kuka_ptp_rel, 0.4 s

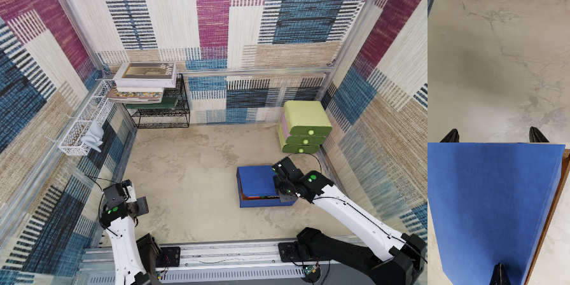R joints 32 60 52 -60 12 114, 217 -220 153, 41 0 -91, -91 -9 -40, 0. L joints 31 45 34 -52 6 12, 178 388 104, 43 14 -89, 30 -95 0, 61. Camera -109 46 883, 63 0 -78, -3 -100 -3

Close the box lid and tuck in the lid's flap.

R: PTP_REL {A1 0.77, A2 -0.50, A3 -1.53, A4 1.20, A5 0.32, A6 0.76}
L: GRIP(60.3)
